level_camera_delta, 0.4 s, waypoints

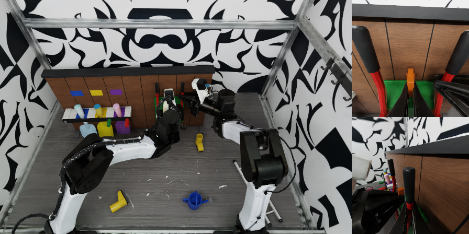R 35 613 605, -89 -2 46, 46 1 89, 11. L -15 634 603, -6 1 100, 100 -5 6, 10. Camera 870, 1 78 63, 100 -2 0

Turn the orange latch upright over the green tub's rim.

R500500500500500500489 L499499500500500505495
